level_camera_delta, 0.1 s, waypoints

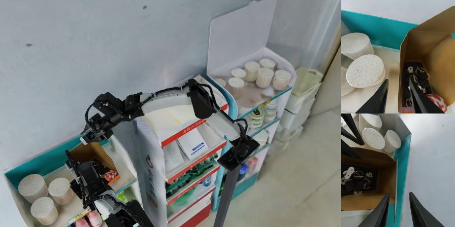R -332 911 726, -79 59 -15, -58 -66 47, 40. L -349 991 593, -56 54 63, 69 -11 71, 41. Camera 1097, 0 73 68, 100 0 0

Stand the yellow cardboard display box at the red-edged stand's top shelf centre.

R494508497500501500499 L491503518502503503499
